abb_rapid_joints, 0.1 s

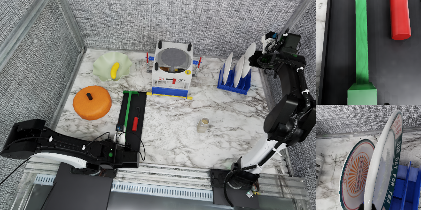R joints -14 106 97 -37 -23 -2, 506 -369 243, 72 22 -66, 6 -96 -26, 5. L joints -86 58 16 -45 -38 -86, 112 198 30, 62 0 -79, 1 -100 1, 30. Camera -161 22 871, 51 3 -86, 9 -100 1
T_ROB_R: MoveAbsJ [-14.2,106.4,97.2,-37.1,-23.3,-2.5], vmax, fine, tool0;
T_ROB_R: g_MoveTo 4.5;
T_ROB_L: MoveAbsJ [-85.6,57.6,16.1,-45.0,-37.8,-85.5], vmax, fine, tool0;
T_ROB_L: g_MoveTo 29.7;

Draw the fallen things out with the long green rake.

T_ROB_R: MoveAbsJ [-13.3,106.7,91.6,-31.5,-23.4,0.3], vmax, fine, tool0;
T_ROB_R: g_MoveTo 0.0;
T_ROB_L: MoveAbsJ [-85.6,57.6,16.1,-45.0,-37.9,-85.6], vmax, fine, tool0;
T_ROB_L: g_MoveTo 0.0;
